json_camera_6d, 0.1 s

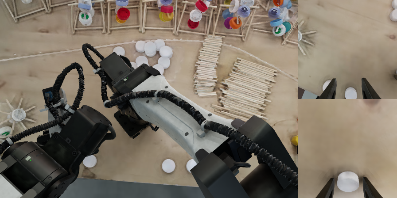R -20 57 703, -1 31 95, 79 -58 20, 45. L -166 71 617, -16 -21 97, 96 -28 10, 39. Camera 699, 0 -31 -95
{"right": {"position": [-0.020, 0.057, 0.703], "rotation": [-0.616, -0.750, 0.240, 0.787, -0.583, 0.200], "gripper": 0.045}, "left": {"position": [-0.166, 0.071, 0.617], "rotation": [-0.249, -0.938, -0.240, 0.956, -0.278, 0.097], "gripper": 0.039}}

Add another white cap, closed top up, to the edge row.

{"right": {"position": [-0.020, 0.057, 0.703], "rotation": [-0.616, -0.750, 0.240, 0.787, -0.583, 0.200], "gripper": 0.023}, "left": {"position": [-0.185, 0.055, 0.610], "rotation": [-0.190, -0.959, -0.211, 0.975, -0.210, 0.076], "gripper": 0.040}}
